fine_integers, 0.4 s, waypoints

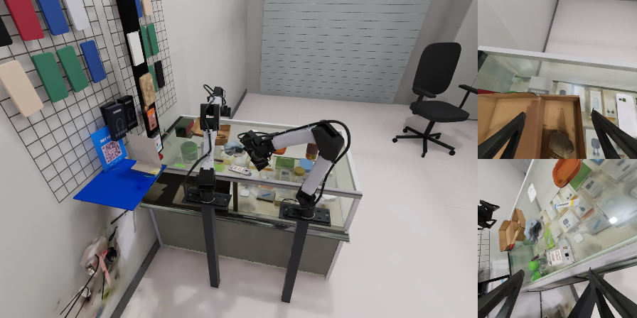R 204 41 130, 70 22 -68, -41 -66 -63, 91. L 631 334 139, 70 11 -71, 14 -99 -1, 91. Camera -804 -96 845, 80 17 -58, 21 -98 0
20427,4071,13011,-23345,8928,-8493,9083,63121,33363,13871,-28383,-2012,-11787,9131

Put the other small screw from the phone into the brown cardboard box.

done
